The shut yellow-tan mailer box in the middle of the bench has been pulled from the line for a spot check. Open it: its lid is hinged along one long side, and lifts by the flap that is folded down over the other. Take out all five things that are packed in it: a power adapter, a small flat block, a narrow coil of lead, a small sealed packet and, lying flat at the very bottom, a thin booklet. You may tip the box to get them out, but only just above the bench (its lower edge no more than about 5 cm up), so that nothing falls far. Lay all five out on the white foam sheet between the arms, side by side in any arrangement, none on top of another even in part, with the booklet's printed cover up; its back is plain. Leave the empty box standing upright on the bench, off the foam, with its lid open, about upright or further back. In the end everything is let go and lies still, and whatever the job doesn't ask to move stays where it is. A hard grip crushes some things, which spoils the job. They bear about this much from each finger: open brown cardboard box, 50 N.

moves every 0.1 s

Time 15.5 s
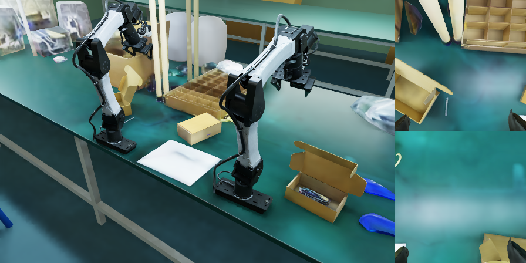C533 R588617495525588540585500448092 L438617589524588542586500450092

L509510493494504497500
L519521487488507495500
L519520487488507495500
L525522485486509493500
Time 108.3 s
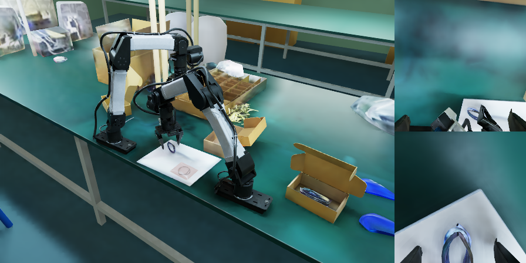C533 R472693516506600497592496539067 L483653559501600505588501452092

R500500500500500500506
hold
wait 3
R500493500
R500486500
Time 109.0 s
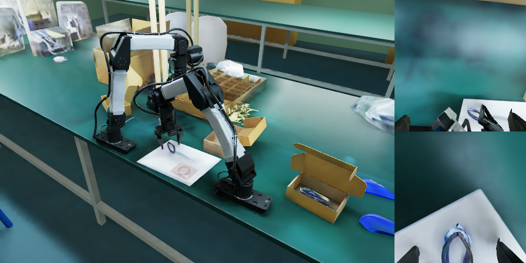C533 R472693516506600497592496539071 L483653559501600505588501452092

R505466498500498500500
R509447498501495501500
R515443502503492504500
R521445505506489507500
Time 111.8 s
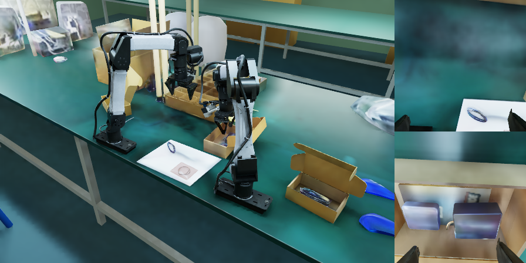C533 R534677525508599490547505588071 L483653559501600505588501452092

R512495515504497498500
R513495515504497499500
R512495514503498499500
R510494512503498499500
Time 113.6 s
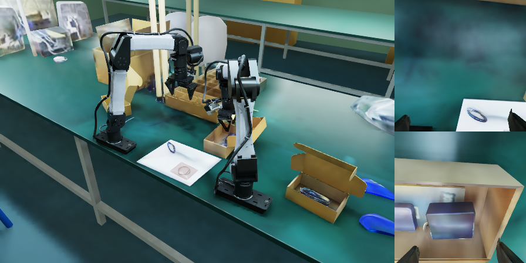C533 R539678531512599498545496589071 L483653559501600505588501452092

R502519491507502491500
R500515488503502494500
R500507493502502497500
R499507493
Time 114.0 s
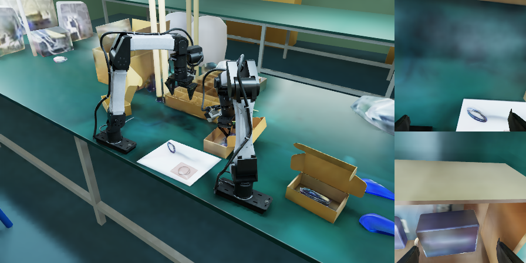C533 R540684530517598502545491589071 L483653559501600505588501452092

R498508494
R498510492
R497510493
R497511493
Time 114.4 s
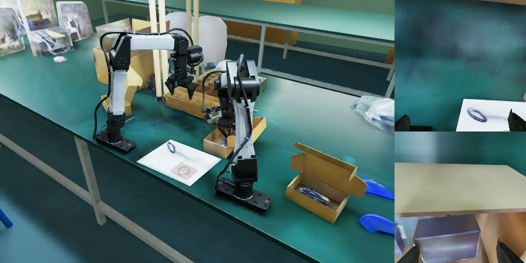C533 R540686530518598503545489589071 L483653559501600505588501452092

R498512493
R498514492
R497516492
R498516492
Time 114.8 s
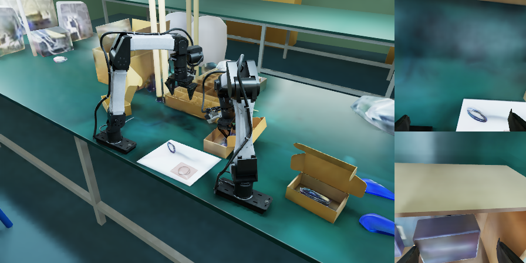C533 R540686530518598504545488589071 L483653559501600505588501452092

R498516492
R497516492
R498516492
R498516492
R498516492
R497516492
R498516492
R498516492
R498516492
R498516492
R498516492
R498516492
R497506491
R496495489
R496496490
R495496492
R496496495
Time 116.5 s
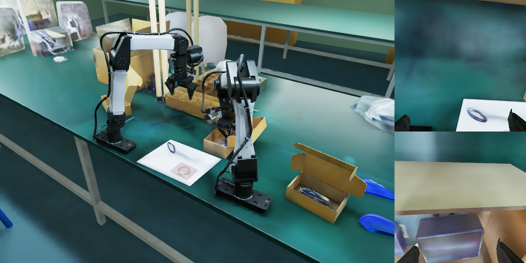C533 R540686529518598503545489589071 L483653559501600505588501452092

R496496495
R496496495
R496496495
R497496496
R498497497
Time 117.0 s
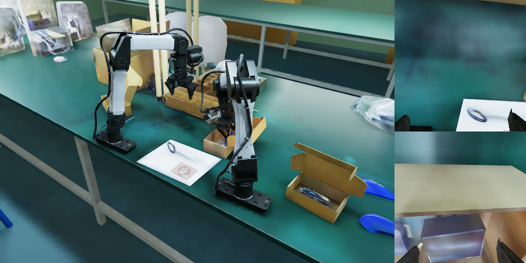C533 R539685529518598503546489588071 L483653559501600505588501452092

R500498497
R500501496
R500502496
R500501498
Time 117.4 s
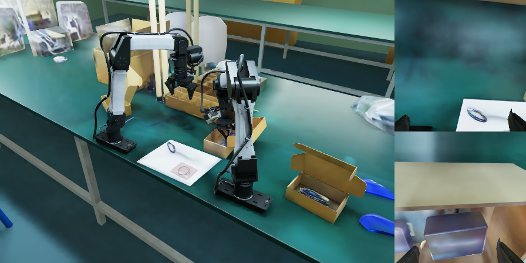C533 R539685528518598503546489588071 L483653559501600505588501452092

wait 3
R500503500
R500507500
R500509500
R500510501
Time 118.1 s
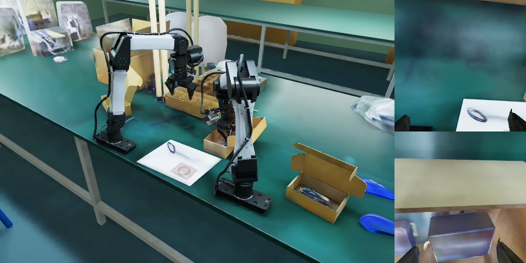C533 R539686527518598502546490588071 L483653559501600505588501452092

R500511503
R500512503
R500513503
R500513502
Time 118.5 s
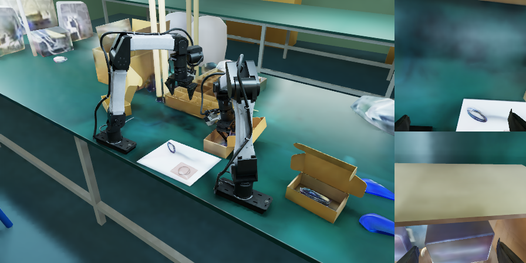C533 R539687528518598504546488588071 L483653559501600505588501452092

R500512501
R501511501
R501511501
R500511501
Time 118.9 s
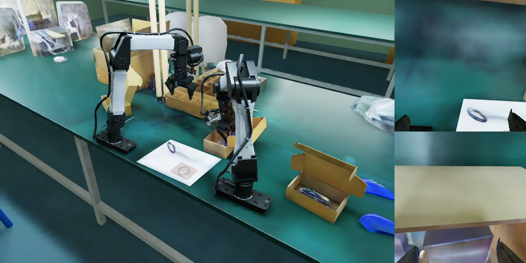C533 R539688528518598504546488588071 L483653559501600505588501452092

R501510499
R501508499
R501504500
hold
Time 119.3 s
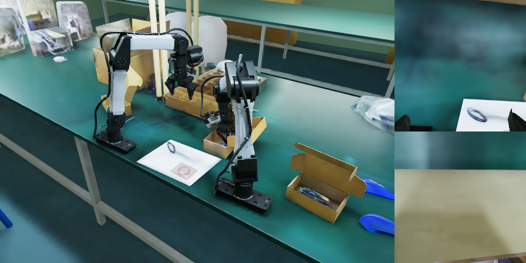C533 R539690528518598502546489588071 L483653559501600505588501452092

hold
hold
R500500500500500500495
R500500500500500500495
R500500500500500500492
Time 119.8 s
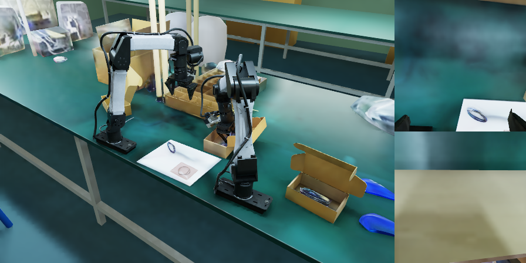C533 R539690528518598503546489588066 L483653559501600505588501452092

R500500500500500501492
R499500499500500501492
R499500499500500501492
R499500499500500501495
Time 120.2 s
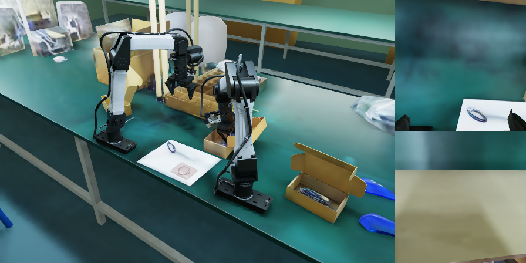C533 R539690528518598503546489588063 L483653559501600505588501452092

R499500499500500501495
R499500499500500500506
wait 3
R493490502
R486480504
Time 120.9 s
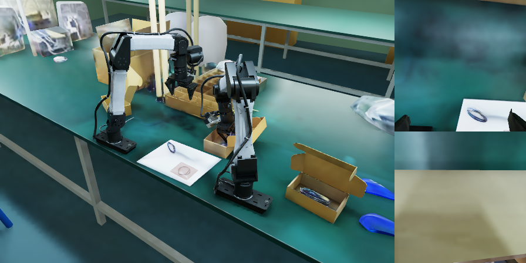C533 R538690527519598501546490588064 L483653559501600505588501452092

R483462508
R482446517504501501500
R477446512506502502500
R470451501506503503500
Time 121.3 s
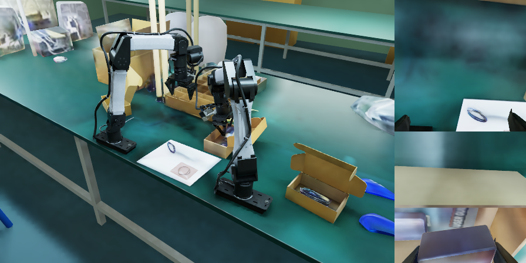C533 R533679526520598496544494589064 L483653559501600505588501452092

R466464487505503503500
R464471484507505504500
R466478480506506505500
R468485472503506505500
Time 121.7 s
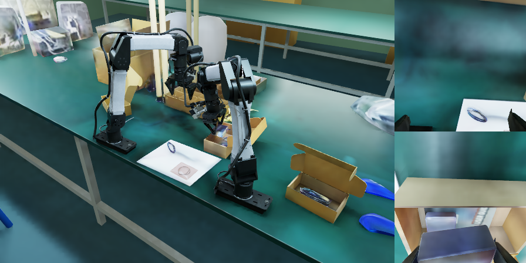C533 R522674519518598498545493589064 L483653559501600505588501452092

R469489469501506504500
R469489469501506504500
R467490470501507505500
R467492470501507505500
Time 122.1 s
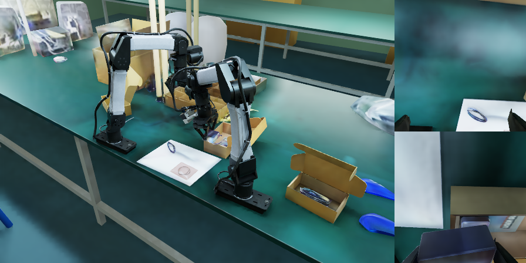C533 R512674509516599496546496589064 L483653559501600505588501452092

R467493471500508505500
R469502474500508505500
R472510478500508505500
R479509484500507505500
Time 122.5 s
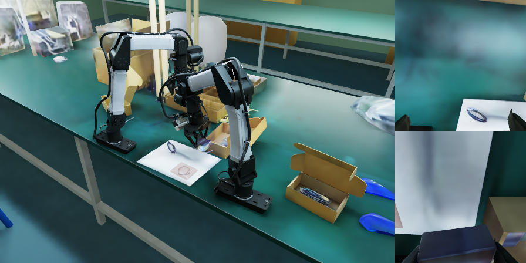C533 R504678500514599493549500587064 L483653559501600505588501452092

R485511492501505504500
R490513497502504504500
R493514497501503502500
R495509497
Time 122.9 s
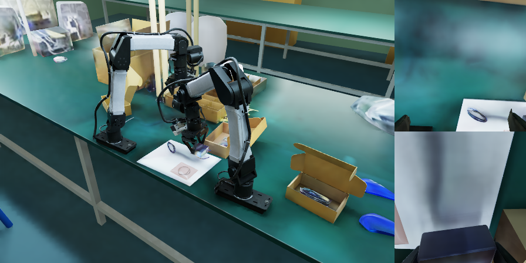C533 R502683498512599493552500586064 L483653559501600505588501452092

R494508499
R494509500
R495510499
R496509499
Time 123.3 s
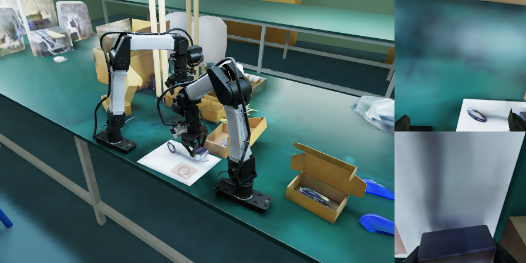C533 R502686498512599493552500585064 L483653559501600504588501452092

R495508499
R495507500
R495507500
R495505500
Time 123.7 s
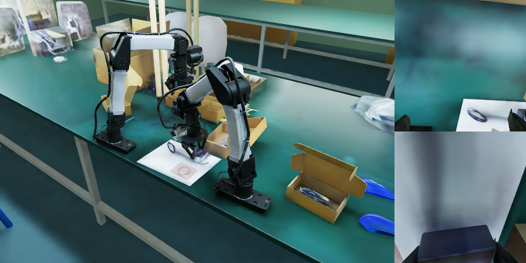C533 R502689497512599493552500585064 L483653559501600504588501452092

R495502500
R495500500
R495500501
R495500501
R495500501
R495500501
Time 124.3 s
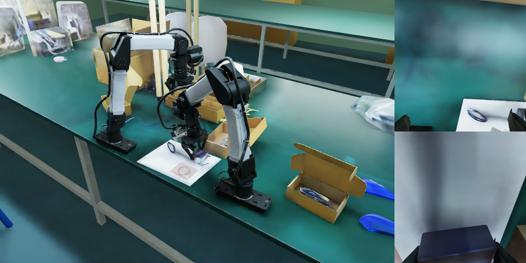C533 R502690497512599493553499585064 L483653559501600504588501452092

R495499501
R496499501
R496499501
R496499501
R496499501
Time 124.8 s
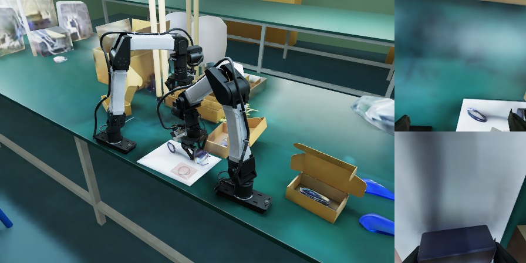C533 R501690497512599493553499585064 L483653559501600504588501452092

R496499501
R496499501
R496499501
R496499501
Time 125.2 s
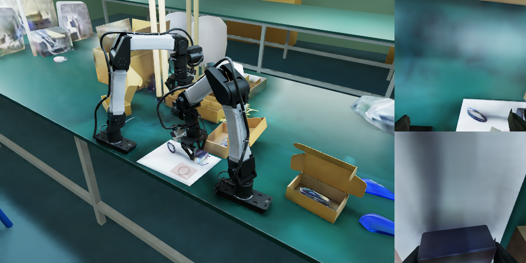C533 R501690497512599493554499584064 L483653559501600504588501452092

R497499500
hold
hold
hold
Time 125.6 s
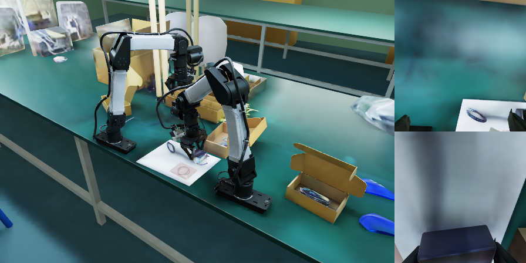C533 R500690497511599493554500584064 L483653559501600504588501452092

R500499500500500501514
R501499500500500501514
R503499501501500499508
R506499503502500497500
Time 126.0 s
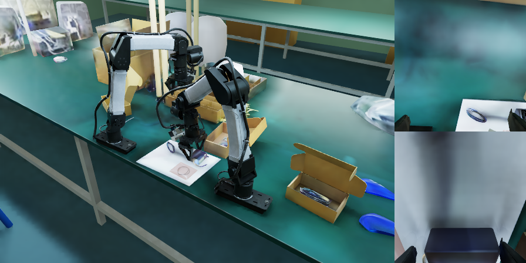C533 R499690497508599491554503584076 L483653559501600504588501452092

R506499503502499497500
R506499503502499497500
R505492502
R505485502
R505463504
R506443507502500501500
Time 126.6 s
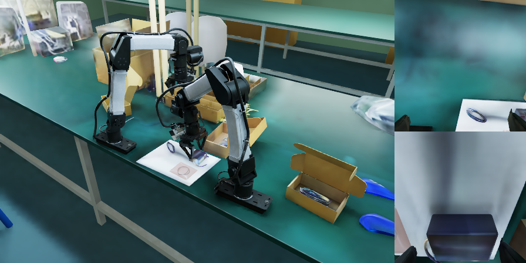C533 R501685495512599489553503585076 L483653559501600504588501452092

R515447516503500504500
R525463523502500505500
R535478520498499504500
R537488518497497503500
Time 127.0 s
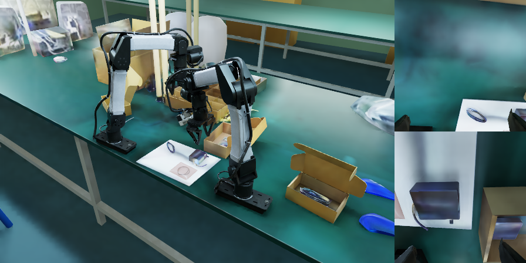C533 R509673502509599489555504584076 L483653559501600504588501452092

R537492519497496504500
R535495517497496504500
R525497512497496504500
R519504508497496503500
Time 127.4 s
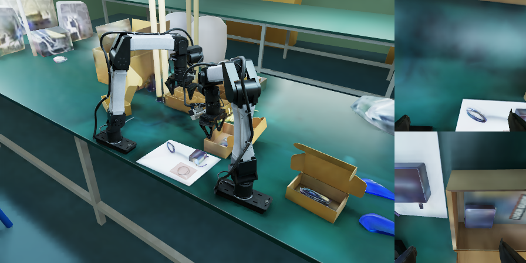C533 R520672508506599489554506584076 L483653559501600504588501452092

R517509505496496502500
R516511505496498502500
R514511503497498502500
R512510503498499502500
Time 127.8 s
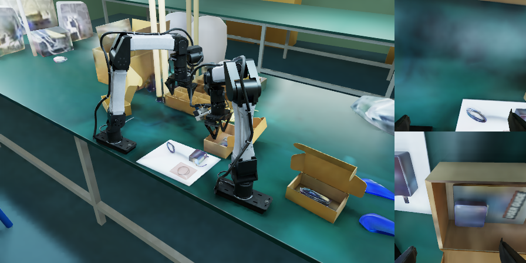C533 R525673511506599487552508585076 L483653559501600504588501452092

R510510501497499501500
R509511498496500501500
R509511498496500501500
R510510498497500501500
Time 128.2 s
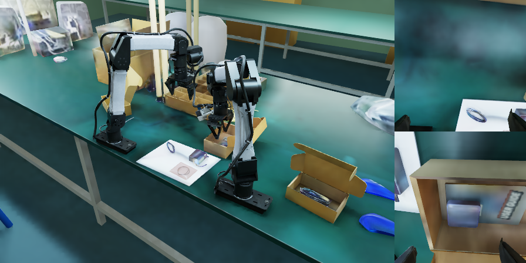C533 R527675512505599487551508586076 L483653559501600504588501452092

R509511498497500501500
R507510496496500501500
R505510494496501500500
R504509493496501500500
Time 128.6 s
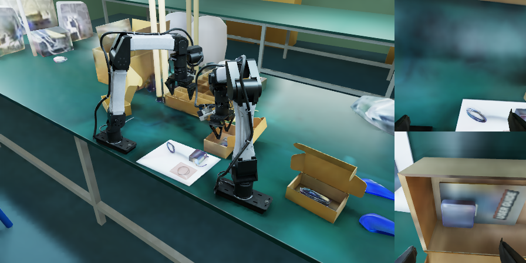C533 R528675513505599488550508586076 L483653559501600504588501452092

R503508493496501500500
R503508493496501500500
R503508493496501500500
R503507494497501500500
R501504497
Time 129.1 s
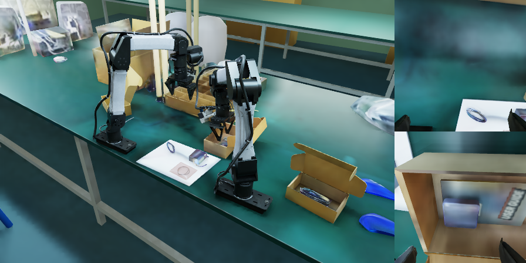C533 R529677512505599485551510585076 L483653559501600504588501452092

hold
hold
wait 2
R498504503497502499495
R497508505495503496495
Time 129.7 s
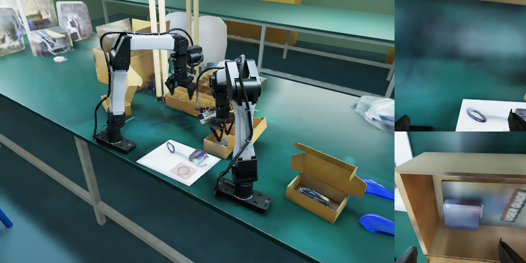C533 R529679511505598482551513585073 L483653559501600504588501452092

R497512506496503497492
R497509507500502498492
R498509507503502498492
R498512505502501498492
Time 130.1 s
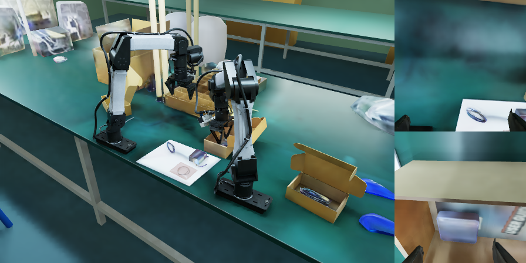C533 R529684513506598480553514584062 L483653559501600504588501452092

R500514499500501498495
R500515497
R500513498
R500511499
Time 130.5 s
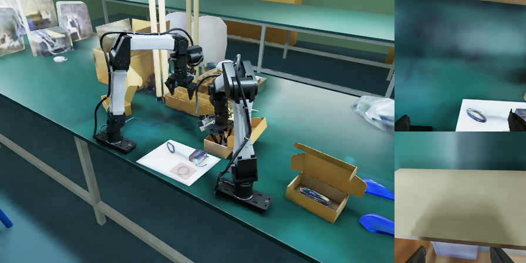C533 R529688513506598480553514583059 L483653559501600504588501452092

R500507499
R500506499
R500507500
R501505501
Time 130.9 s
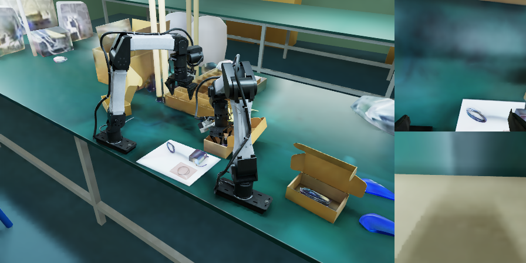C533 R529691513506598480553514583059 L483653559501600504588501452092

R503503502500501497500
R503502503502500496500
R503502505504500495500
R503502504505500495500
R504502504505501494500
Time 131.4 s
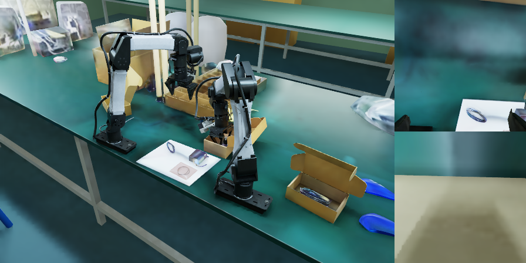C533 R529691513506598481553513584059 L483653559501600504588501452092

R504502504505501494500
R504502504504501494500
R504502504504501495500
R504502504504501495500
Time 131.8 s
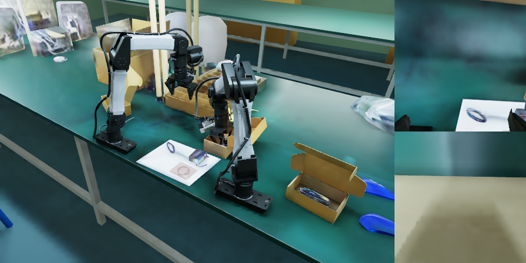C533 R529691513506598482554512584059 L483653559501600504588501452092

R504502504503501495500
R504502504503501495500
R504502504503501495500
R504502504503501495500
R504502504503501495500
R504502504503501495500
R504502504503501495500
R504502504503501495500
R504502504503501495500
R505502506504501494500
R506502507505501493500
R507501508506501493500
R508501510507501492500
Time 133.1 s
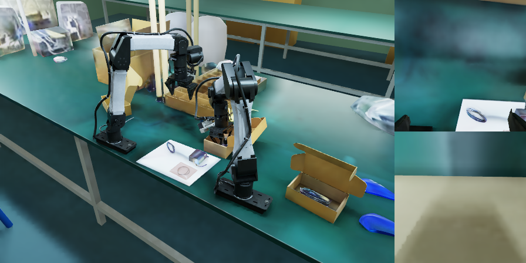C533 R529691513506598483554512584059 L483653559501600504588501452092

R507501510506501493500
R507502509506501493500
R507502510506501493500
R507502509506501493500
R508502509505501493500
R508502510505501493500
R507502510505501493500
R507502510505501493500
R507502510505501493500
R507502510505501493500
R507501510505501493500
R507502510505501493500
R507502510505501493500
R508501511505501493500
R509500511504501494500
R509500513504501494500
R508500514504500494500
R508500514504500494500
R508500514504500494500
R508500514504500494500
R508500514504500494500
R508500514504500494500
R508500514504500494500
R508500514504500494500
R508500514504500494500
R508500514504500494500
R508500514504500494500
R508500514504500494500
R508500514504500494500
R508500514504500494500
R508499514503500495500
R508499513502500495500
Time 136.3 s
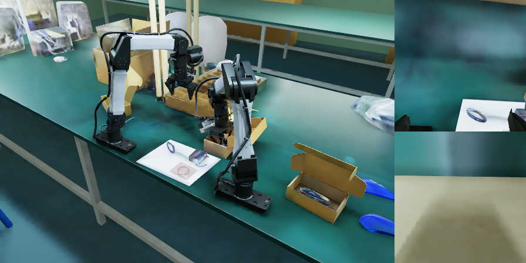C533 R529691513506598482554512584059 L483653559501600504588501452092

R507498513501500496500
R507498512501500497500
R507498512502500497500
R507498512503500497500
